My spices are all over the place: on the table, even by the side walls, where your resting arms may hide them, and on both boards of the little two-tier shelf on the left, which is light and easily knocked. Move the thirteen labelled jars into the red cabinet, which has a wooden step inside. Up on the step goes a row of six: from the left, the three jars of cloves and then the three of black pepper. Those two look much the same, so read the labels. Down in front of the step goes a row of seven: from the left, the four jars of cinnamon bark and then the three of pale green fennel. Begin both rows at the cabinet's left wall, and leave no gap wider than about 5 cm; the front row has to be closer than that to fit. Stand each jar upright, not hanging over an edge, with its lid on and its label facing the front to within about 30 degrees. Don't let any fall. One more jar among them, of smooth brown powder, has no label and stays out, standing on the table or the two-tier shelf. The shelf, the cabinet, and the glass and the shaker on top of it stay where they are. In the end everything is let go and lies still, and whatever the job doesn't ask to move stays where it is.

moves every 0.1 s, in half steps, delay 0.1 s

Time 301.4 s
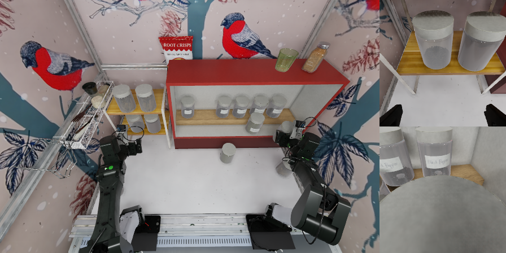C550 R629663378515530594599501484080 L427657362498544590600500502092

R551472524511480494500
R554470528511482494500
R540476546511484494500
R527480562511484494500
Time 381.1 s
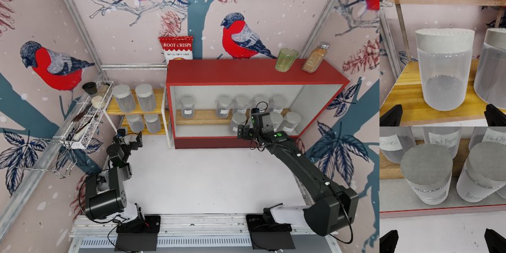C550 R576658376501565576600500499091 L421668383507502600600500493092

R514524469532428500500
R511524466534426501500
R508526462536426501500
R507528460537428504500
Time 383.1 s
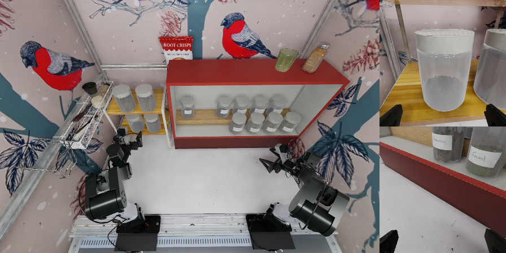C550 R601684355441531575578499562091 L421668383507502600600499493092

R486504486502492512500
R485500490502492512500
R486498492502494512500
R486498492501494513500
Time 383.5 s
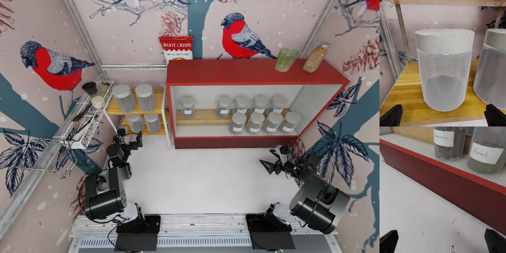C550 R601685355441531574578498563091 L421668383507502600600499493092

R486498492501494513500
R488498493500494511500
R491500494501496509500
R495500496
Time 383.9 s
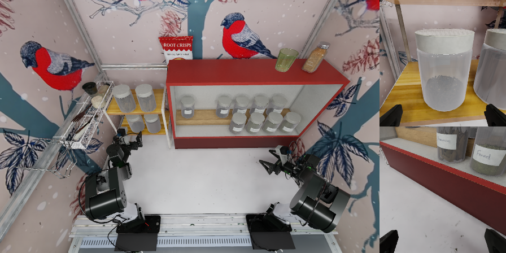C550 R600685354437528573576502565091 L421668383507502600600499493092

hold
hold
hold
hold
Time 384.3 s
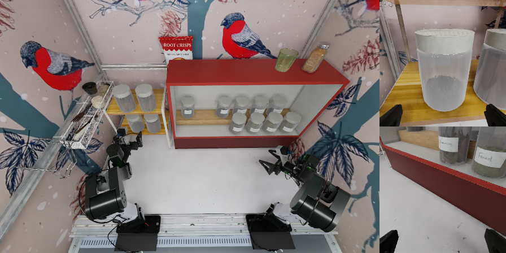C550 R600684354437526573576502565091 L421668383507502600600499493092

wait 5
L500492526502498501500
L500484554504496501500
L504492572502496501500
L507510574496498499500
L507522563493498497500
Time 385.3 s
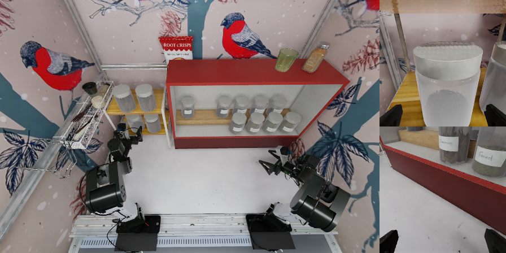C550 R600684354437526573576503565091 L421665392507499600600501493092

L507522559493498497500
L509518553494498498500
L511514548
L507522524494500500500
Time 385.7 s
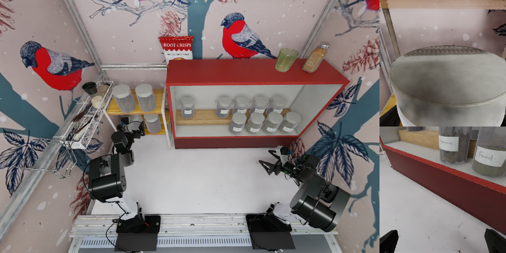C550 R600684354437526573576503565091 L421665400506500600600500494092

L506528507494500500500
L505530498494500500500
L505528498494500498500
L505528498494500498494
L503528497494500498494
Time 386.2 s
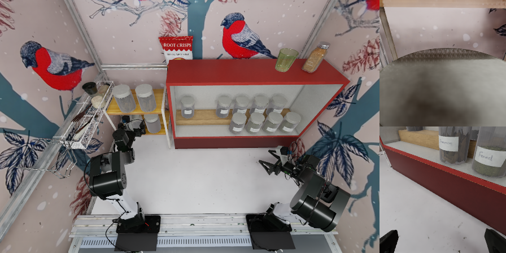C550 R600684354437526573576502565091 L422665402506501600600500494090

L505528498494500498488
L505528498494500500488
L503524497494500500488
L503522497494500500488
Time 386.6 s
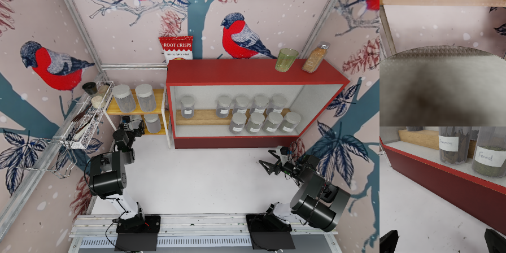C550 R600684354437526573576502565091 L422666402506501600600500494080

L503522497494500498494
L505522498494502498494
L503518493493502497494
L503516488490502498504
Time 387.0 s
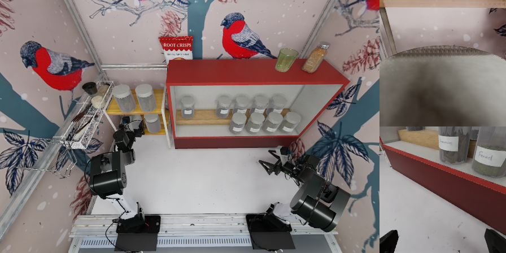C550 R600684354437527573576502565091 L422666402506499600600500494080

L501514486488502497500
L500508478490502498500
L498500473494502498500
L500500478
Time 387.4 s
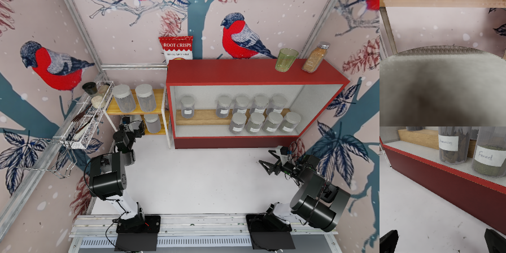C550 R600684354437527573576502565091 L422666400506500600600500494080

L500500485
L497500490
L499500491
L497500490
L497498490
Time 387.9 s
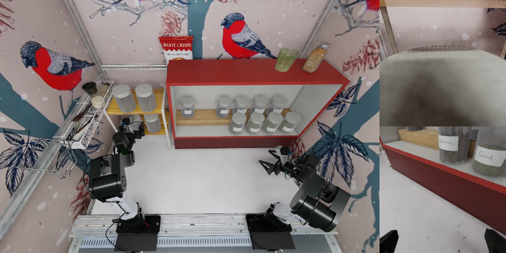C550 R600684354437527573576502565091 L422666399506500600600500494080

L498500495
hold
hold
hold
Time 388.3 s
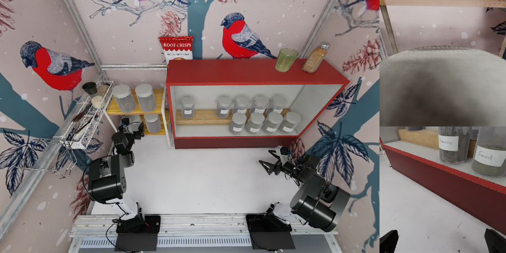C550 R600684354437527573576502565091 L422666398507501600600499493080

L499492487502500501500
L500486472
L500486463504500501500
L500486463506502502500
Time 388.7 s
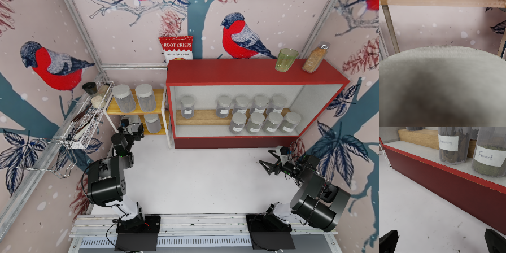C550 R600684354437527573576502565091 L422666394507503600600499493080

L498486467507502503500
L498488467507502503500
L503492467504502501500
L504498467500502500500
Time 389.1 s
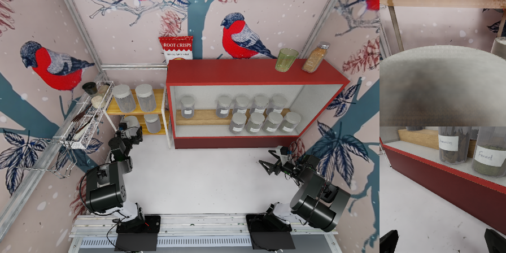C550 R600684354437527573576502565091 L422666389507502600600499493080

L512496470500504500500
L516496472500506500500
L526492474500510500500
L533490472500514500500
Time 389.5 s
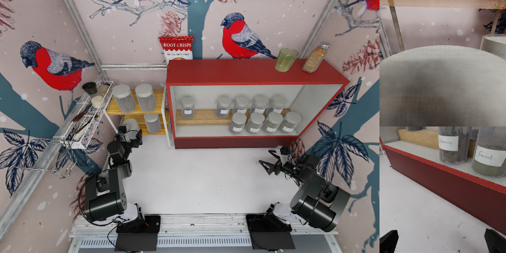C550 R600684354437527573576502565091 L423666383509504599600499491080

L546484471502518501500
L557480469504522501500
L566476468509526504500
L575454469519528506500
